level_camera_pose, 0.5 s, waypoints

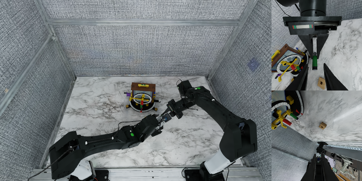R 158 708 398, -70 71 -8, 52 42 -74, 12. L 127 697 367, 58 45 68, 54 41 -74, 39. Camera 885, 0 78 63, 100 0 0
R540677349430571492552542426012 L532674342558545568554541426039

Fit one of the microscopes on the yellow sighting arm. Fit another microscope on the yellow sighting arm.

R540677350430571492552542426000 L533675343558544568554542427000
